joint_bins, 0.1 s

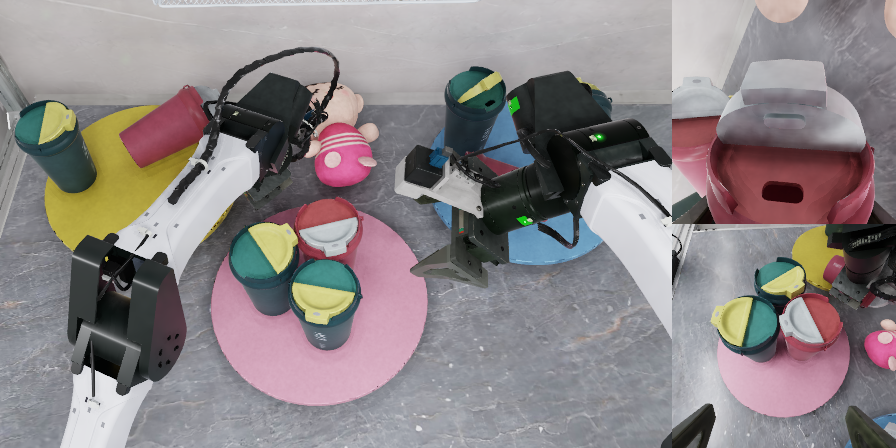R joints 15 104 97 -62 -44 -62, 359 -83 233, 6 74 -67, 100 -9 -1, 93. L joints -23 146 134 -57 -32 30, 563 163 83, 49 35 -80, -57 -56 -60, 78. Camera -4 -6 866, 51 3 -86, 1 -100 -2

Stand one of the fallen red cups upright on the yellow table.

128 128 128 128 128 128 254 131 112 115 139 133 130 146
